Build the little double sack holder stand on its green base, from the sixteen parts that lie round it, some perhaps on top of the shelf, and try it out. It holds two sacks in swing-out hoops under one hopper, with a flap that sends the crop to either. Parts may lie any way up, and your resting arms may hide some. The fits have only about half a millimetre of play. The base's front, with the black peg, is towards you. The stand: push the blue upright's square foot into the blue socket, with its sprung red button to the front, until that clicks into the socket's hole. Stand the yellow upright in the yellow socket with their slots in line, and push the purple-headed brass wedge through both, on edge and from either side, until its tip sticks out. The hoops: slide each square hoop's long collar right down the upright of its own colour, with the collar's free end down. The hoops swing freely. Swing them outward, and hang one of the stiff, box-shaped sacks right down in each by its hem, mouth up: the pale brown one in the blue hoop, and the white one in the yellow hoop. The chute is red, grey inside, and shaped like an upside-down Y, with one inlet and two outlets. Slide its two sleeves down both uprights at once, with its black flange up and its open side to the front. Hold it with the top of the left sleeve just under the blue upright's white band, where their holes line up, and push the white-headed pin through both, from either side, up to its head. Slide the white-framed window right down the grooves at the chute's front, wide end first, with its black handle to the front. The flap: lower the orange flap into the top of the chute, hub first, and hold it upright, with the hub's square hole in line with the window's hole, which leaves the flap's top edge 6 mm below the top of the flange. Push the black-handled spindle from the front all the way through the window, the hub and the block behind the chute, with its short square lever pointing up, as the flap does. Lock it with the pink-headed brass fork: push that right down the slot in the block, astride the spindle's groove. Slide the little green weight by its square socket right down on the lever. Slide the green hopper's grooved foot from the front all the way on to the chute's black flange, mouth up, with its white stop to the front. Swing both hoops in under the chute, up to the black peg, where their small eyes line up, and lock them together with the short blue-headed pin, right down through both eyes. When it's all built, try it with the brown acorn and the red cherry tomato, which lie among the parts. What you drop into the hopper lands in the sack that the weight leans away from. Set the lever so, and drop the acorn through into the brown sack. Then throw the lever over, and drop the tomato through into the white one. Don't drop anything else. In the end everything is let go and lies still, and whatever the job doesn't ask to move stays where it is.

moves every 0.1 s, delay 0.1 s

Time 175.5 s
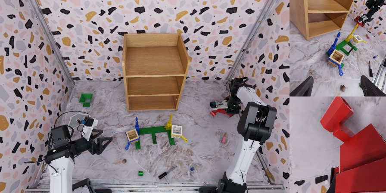C551 R631712388521597508520488597003 L459677335571539559570465438077

R478435514523497492498
R471422514530496489498
R461412509536494488498
R457409505540494487498
R453411494544493489498
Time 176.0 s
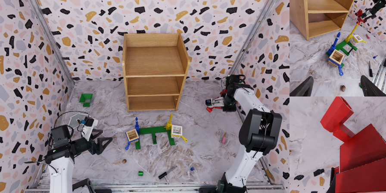C551 R618696387526592529509468594003 L459677335571539559570465438077

R452412487547493490498
R447424478547492498498
R442432474545490505498
R435451473537487514498
R430465474529484520498
